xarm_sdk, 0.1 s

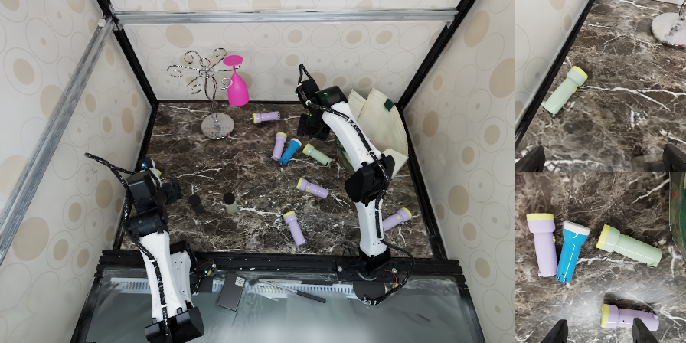R 418 -116 191, 24 -2 -97, -23 -97 -4, 52. L 206 377 201, 72 23 -65, 30 -95 0, 91. Camera -178 44 985, 49 3 -87, 3 -100 -2
right.set_servo_cartesian([418.0, -115.6, 190.9, -177.6, -13.6, -14.0])
right.set_gripper_position(463)
left.set_servo_cartesian([205.6, 376.8, 200.9, 180.0, -49.3, 17.7])
left.set_gripper_position(816)

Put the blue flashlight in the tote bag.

right.set_servo_cartesian([437.9, -84.8, 138.9, -172.8, -7.9, -26.8])
right.set_gripper_position(466)
left.set_servo_cartesian([205.6, 376.8, 200.8, 180.0, -49.3, 17.6])
left.set_gripper_position(826)
